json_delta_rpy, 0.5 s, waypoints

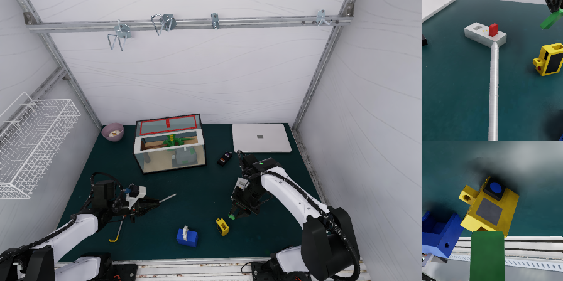R 165 -150 126, -23 48 -85, -49 -81 -32, 21. L 213 145 124, 24 -93 -26, -97 -25 0, 16. Camera -129 -75 856, 67 0 -74, -2 -100 -2

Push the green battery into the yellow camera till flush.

{"right": {"position": {"x": -14.9, "y": 20.4, "z": 23.9}, "rotation": {"roll": 1.2, "pitch": 25.2, "yaw": -15.9}, "grip": 0.11}, "left": {"position": {"x": -0.4, "y": -0.3, "z": 0.2}, "rotation": {"roll": -0.3, "pitch": -0.1, "yaw": -0.3}, "grip": 0.00}}
